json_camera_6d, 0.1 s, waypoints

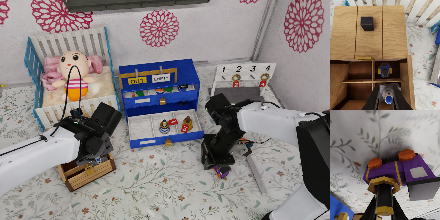R 130 166 789, -28 67 69, 23 75 -63, 21. L -220 115 765, -28 18 94, 86 -39 33, 21. Camera 745, 0 -66 -76
{"right": {"position": [0.130, 0.166, 0.789], "rotation": [0.932, 0.020, 0.361, 0.227, 0.746, -0.626], "gripper": 0.021}, "left": {"position": [-0.220, 0.115, 0.765], "rotation": [-0.425, -0.904, 0.041, 0.860, -0.389, 0.330], "gripper": 0.021}}

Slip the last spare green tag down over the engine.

{"right": {"position": [0.130, 0.168, 0.790], "rotation": [0.935, 0.016, 0.354, 0.227, 0.740, -0.633], "gripper": 0.010}, "left": {"position": [-0.220, 0.115, 0.765], "rotation": [-0.420, -0.907, 0.039, 0.862, -0.385, 0.331], "gripper": 0.021}}
